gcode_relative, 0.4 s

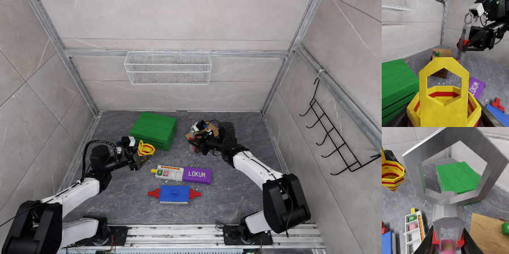R 355 -75 209, 45 82 -34, 87 -49 -4, 26. L 298 136 199, 51 -85 -12, -85 -52 11, 67. Camera -138 -54 877, 65 -1 -76, -1 -100 1

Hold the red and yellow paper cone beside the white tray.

T1 G91 G1 X-25.9 Y15.7 Z-44.7 A0.1 B-0.2 C6.7 S20.0
T2 G91 G1 X0.0 Y0.0 Z0.0 A0.0 B0.0 C0.0 S60.2
